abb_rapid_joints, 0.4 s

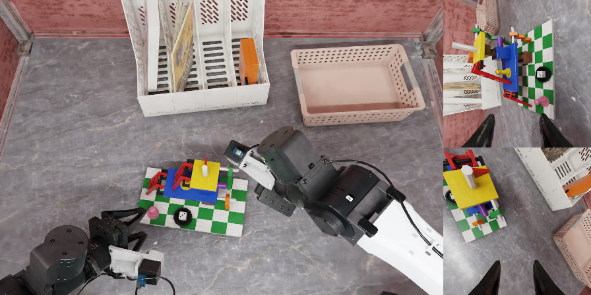R joints 45 76 70 -51 10 -22, 258 -86 208, 50 25 -83, 81 -47 34, 38. L joints -38 24 22 -31 2 71, 172 157 145, 63 -55 -55, -61 8 -78, 52. Camera 12 -6 847, 42 1 -91, 2 -100 -1
T_ROB_R: MoveAbsJ [45.2,76.1,70.0,-51.0,9.5,-22.2], vmax, fine, tool0;
T_ROB_R: g_MoveTo 38.0;
T_ROB_L: MoveAbsJ [-37.7,23.8,21.7,-30.7,1.5,70.9], vmax, fine, tool0;
T_ROB_L: g_MoveTo 51.7;

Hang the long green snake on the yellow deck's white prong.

T_ROB_R: MoveAbsJ [24.3,75.0,63.4,-50.8,-25.2,-16.0], vmax, fine, tool0;
T_ROB_R: g_MoveTo 37.8;
T_ROB_L: MoveAbsJ [-37.6,23.8,22.1,-31.6,2.7,70.6], vmax, fine, tool0;
T_ROB_L: g_MoveTo 53.0;
